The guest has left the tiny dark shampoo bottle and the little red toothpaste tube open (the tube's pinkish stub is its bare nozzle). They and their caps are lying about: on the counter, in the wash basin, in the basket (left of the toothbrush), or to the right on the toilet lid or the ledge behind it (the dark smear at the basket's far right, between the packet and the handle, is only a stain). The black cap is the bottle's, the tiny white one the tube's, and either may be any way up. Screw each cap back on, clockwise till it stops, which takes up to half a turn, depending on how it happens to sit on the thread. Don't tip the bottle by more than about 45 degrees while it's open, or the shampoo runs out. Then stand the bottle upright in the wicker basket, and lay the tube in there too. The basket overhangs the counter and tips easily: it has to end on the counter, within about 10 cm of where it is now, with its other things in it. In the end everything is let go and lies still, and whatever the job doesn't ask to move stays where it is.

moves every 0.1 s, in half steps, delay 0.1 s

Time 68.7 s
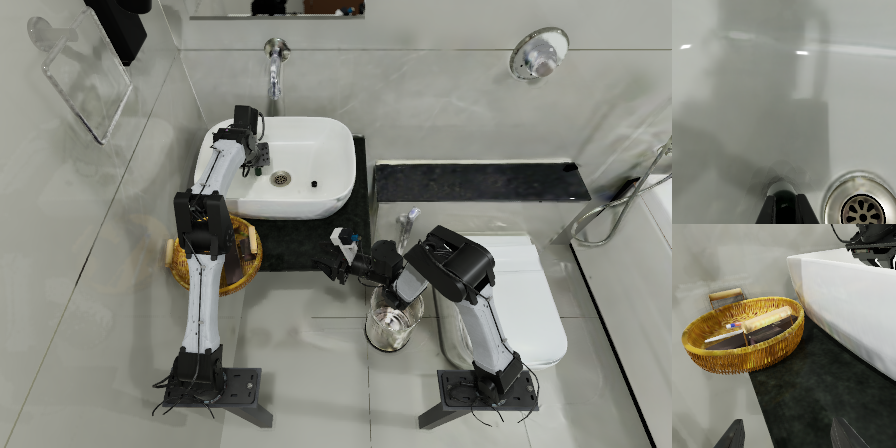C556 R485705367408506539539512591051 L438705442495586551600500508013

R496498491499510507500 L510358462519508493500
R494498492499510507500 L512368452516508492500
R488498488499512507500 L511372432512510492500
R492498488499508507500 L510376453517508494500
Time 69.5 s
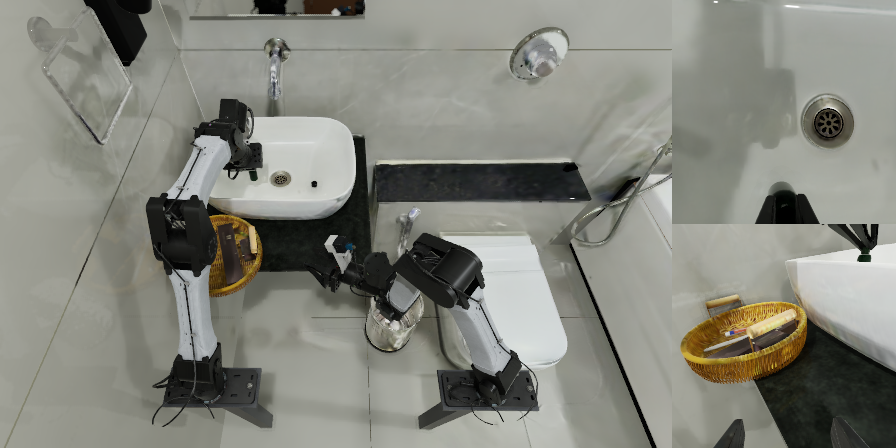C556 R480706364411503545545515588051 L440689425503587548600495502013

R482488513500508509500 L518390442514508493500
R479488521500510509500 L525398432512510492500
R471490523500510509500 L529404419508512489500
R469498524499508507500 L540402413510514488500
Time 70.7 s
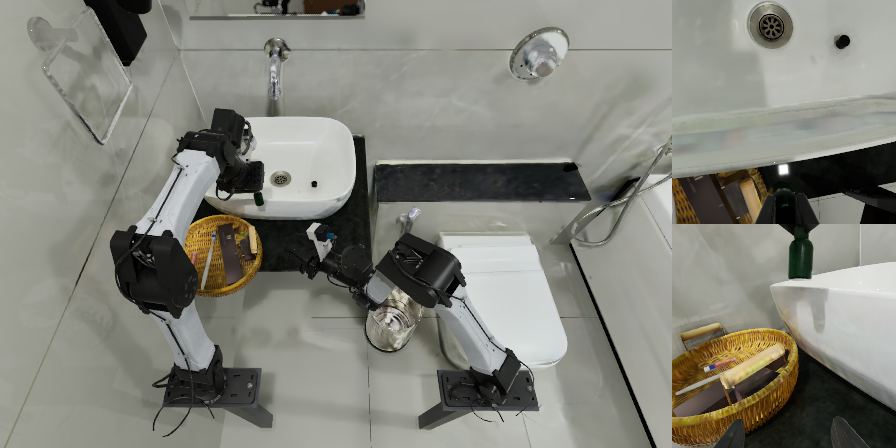C556 R468703375415495552550517585051 L451678394518591537598485490013

R473518527495504498500 L527490464508510485500
R479516521495502498500 L522502485513512485500
R484516517495502498500 L516506505517512485500
R479514517 L512520507517514485500
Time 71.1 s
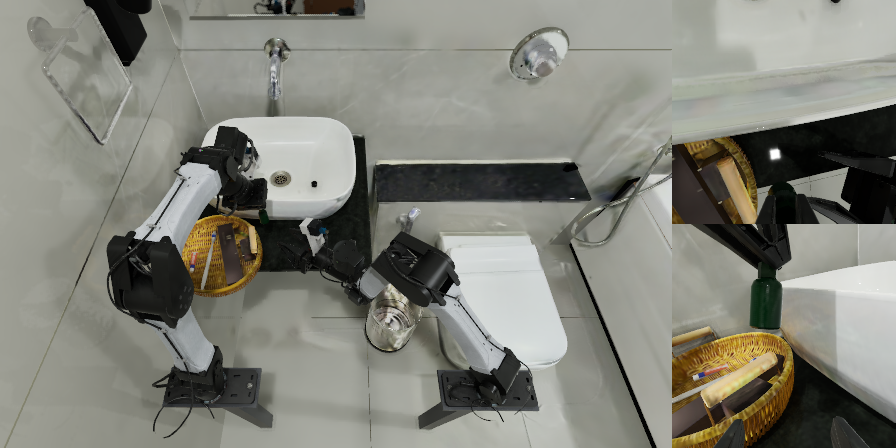C556 R464704379415495552551518584051 L453690387524593528597479487013

R487514513 L511498513521512488500
R487512511 L510492520521510488500
R490512507 L512490523521510488500
R490512507 L510498520519510488500
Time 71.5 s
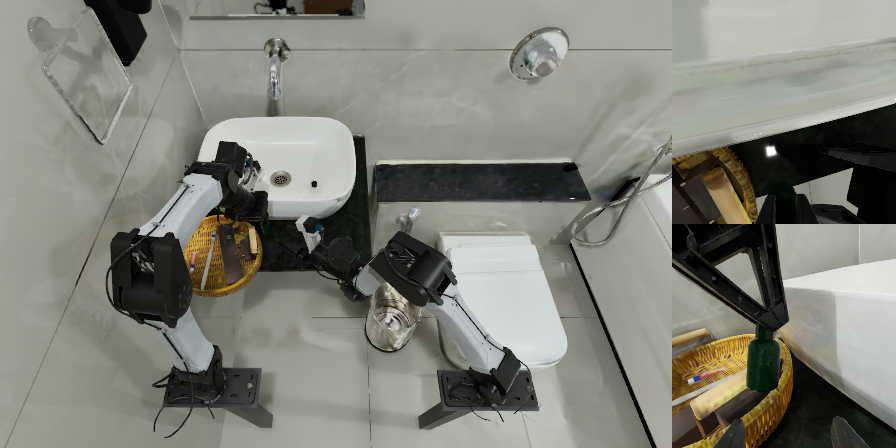C556 R462704381415495552551518584051 L453696387528592528596475484013

R492512506 L508502516515508490500
R492512506 L508498516514508493500
R493510504 L511490517514508493500
R495510503 L511478517516506492500
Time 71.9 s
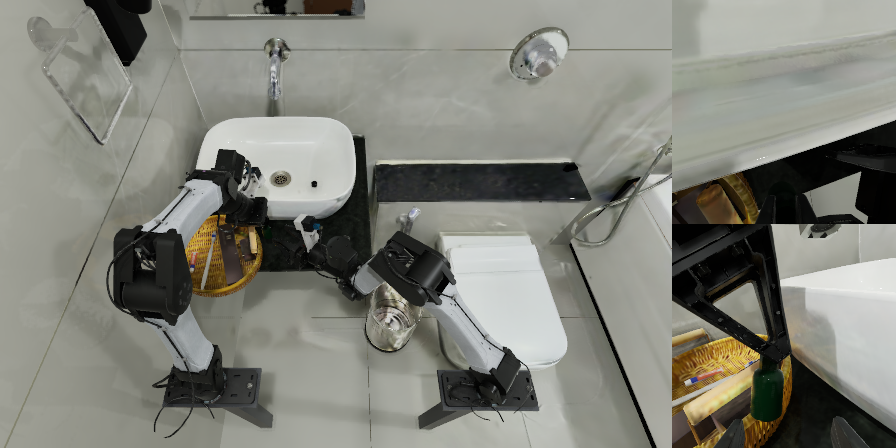C556 R461705382415496553551518584051 L452701386531592526595473482013

R495508503 L510478515514506493500
R495508503 L510480515514506493500
R495508503 L509484513513506494500
R495508503 L508486512513504494500
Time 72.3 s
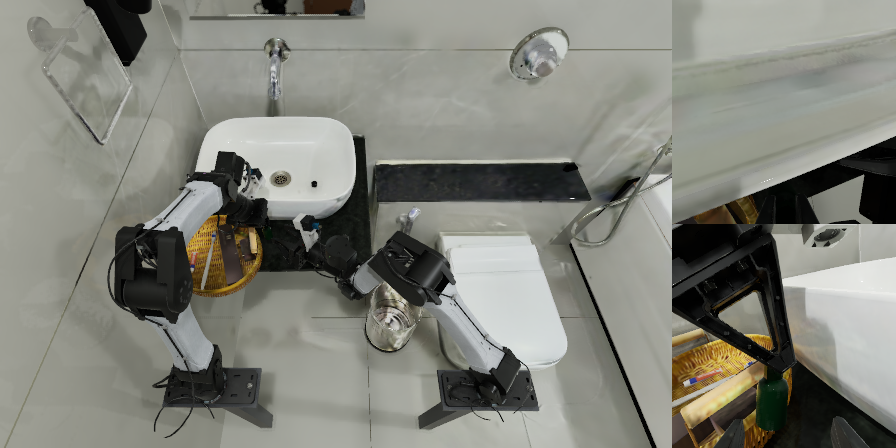C556 R461705382415496553551518584051 L452703387532591526594472481013

R495510503 L508484512513504494500
R494510501 L509478513513504494500
R496510500 L510472515513504496500
R497508499 L510470515513504496500
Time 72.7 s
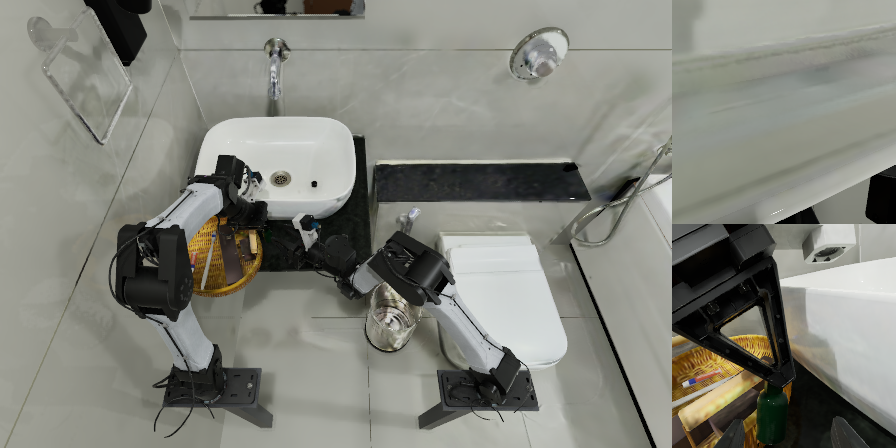C556 R460705382415496553551518584051 L452706387533591525594472480013

R497508499 L509466513515504495500
R497508499 L509466513515502495500
R497508499 L509466513513502496500
R497504499 L508468512512502496500
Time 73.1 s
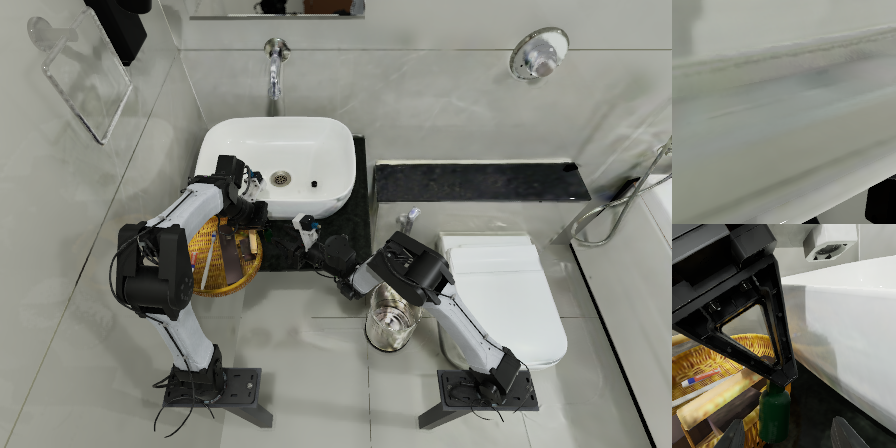C556 R460706382415497553552519584051 L452705387534590526593471479013

L506470508512502496500
L505470506510502497500
L504476504508502498500
L504488503
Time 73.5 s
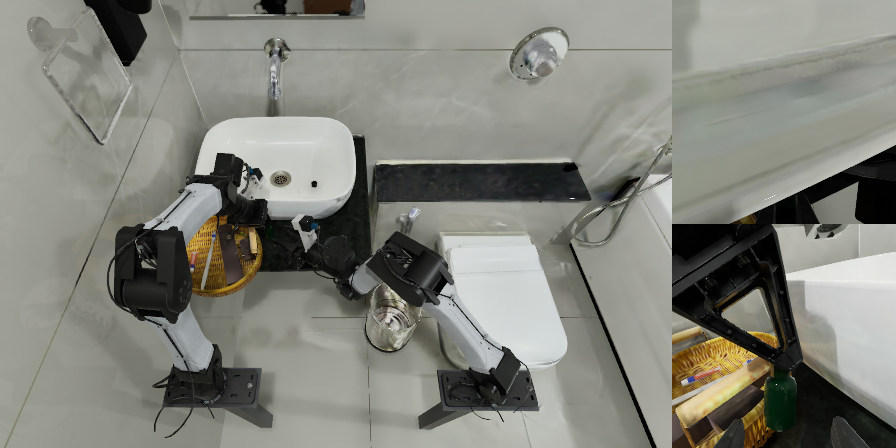C556 R460706382415497553552519584051 L453702388535589530593471477013

hold
hold
hold
R495498503500500500491
R487498506500500500491
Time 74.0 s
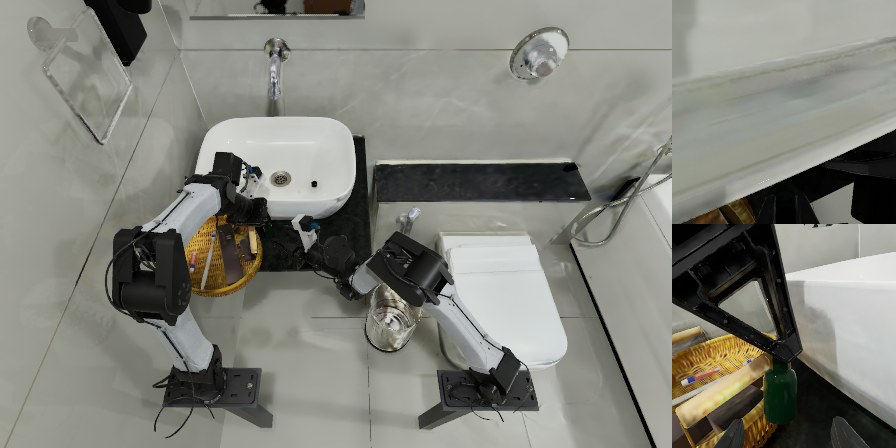C556 R460706382415497553552519584048 L453701388535589530593471477013

R482498509500502500490
R480504510499500498495
R482510509
R484512508
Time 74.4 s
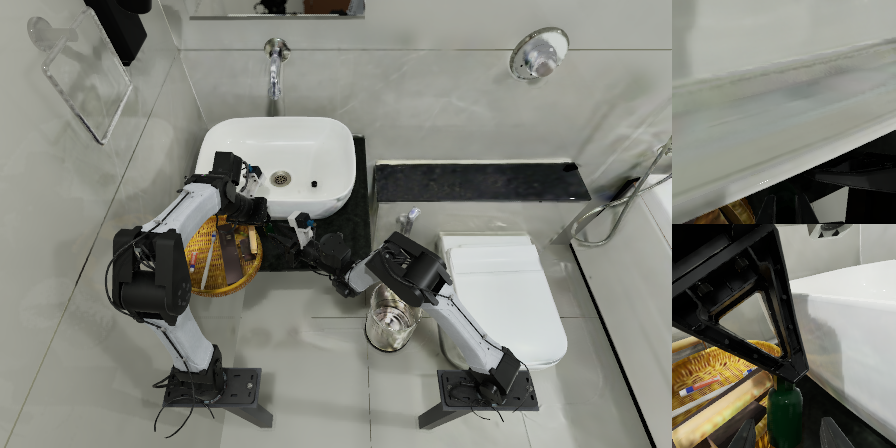C556 R456704384415495553552519584039 L453701389535588531593471477013

R489512505 L499504498
R487512504 L497504499
R487512504 L499504498
R488510504 L499504498
